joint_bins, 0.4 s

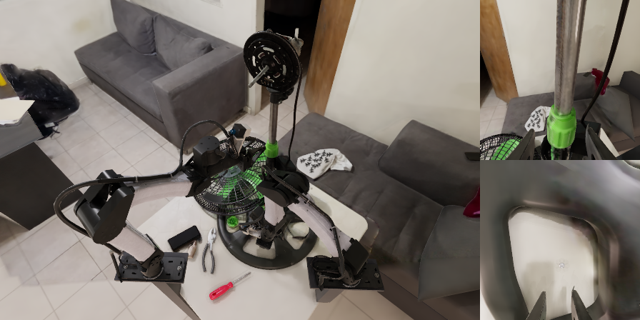R joints 47 159 60 17 -4 -22, 208 -60 45, 4 17 -98, 94 -34 -2, 21. L joints -42 83 45 34 12 0, 317 -22 584, 59 -81 -6, -81 -59 2, 45. Camera -247 -6 1200, 63 5 -78, 4 -100 -3

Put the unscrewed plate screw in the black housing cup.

128 128 128 128 128 128 63 128 127 129 125 129 129 127
